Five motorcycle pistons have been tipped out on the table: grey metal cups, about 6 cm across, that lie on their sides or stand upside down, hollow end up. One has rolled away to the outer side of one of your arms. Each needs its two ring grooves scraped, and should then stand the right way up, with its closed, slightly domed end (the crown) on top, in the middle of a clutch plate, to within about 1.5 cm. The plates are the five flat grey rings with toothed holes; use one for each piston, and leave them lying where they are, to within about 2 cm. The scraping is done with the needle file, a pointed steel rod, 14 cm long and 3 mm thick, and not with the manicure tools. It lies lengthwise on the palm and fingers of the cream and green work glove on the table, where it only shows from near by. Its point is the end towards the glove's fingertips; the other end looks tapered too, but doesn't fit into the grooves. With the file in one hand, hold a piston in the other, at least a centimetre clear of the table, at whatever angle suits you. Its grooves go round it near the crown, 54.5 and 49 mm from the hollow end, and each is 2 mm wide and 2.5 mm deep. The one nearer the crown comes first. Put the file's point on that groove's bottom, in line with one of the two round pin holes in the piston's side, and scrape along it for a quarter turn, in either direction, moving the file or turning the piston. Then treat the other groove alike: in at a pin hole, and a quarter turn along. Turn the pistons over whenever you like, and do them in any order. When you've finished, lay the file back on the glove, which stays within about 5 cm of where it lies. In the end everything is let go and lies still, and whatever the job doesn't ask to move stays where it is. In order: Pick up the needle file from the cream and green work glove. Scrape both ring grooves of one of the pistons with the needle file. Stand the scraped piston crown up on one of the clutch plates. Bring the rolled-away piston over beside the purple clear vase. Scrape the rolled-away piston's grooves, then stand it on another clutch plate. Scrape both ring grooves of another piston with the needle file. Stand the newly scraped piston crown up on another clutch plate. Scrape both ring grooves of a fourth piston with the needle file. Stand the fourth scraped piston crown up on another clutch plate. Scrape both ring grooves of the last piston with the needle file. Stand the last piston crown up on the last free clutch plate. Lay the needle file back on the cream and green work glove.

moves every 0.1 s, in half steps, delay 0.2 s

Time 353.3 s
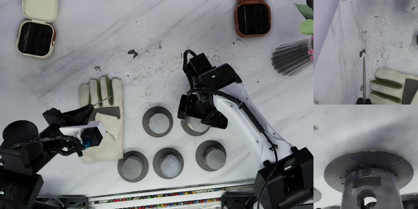C587 R529707250492592462597500477085 L458669260555555563535553423002

R506398500502492500500 L479542533477404458499
R532380530537484511500 L481546535484398451499
R562372549567476521500 L481542537490394445499
R614382555595470517500 L481536537503396438499
R643402567616468509500 L481530537511396433499
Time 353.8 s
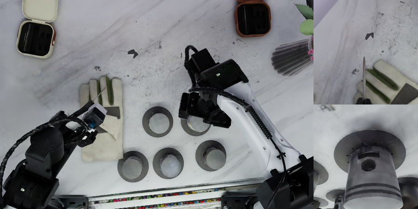C587 R532694252488595470598506481085 L458681262531559575576533443002

R658426562619470489500 L485528535521402429499
R658432564618474475500 L493526534527408430499
R638438561605482468500 L498538524526430444499
R620440555589488463500 L501546518523450458499
R583454542563494469500 L495546508514470477499
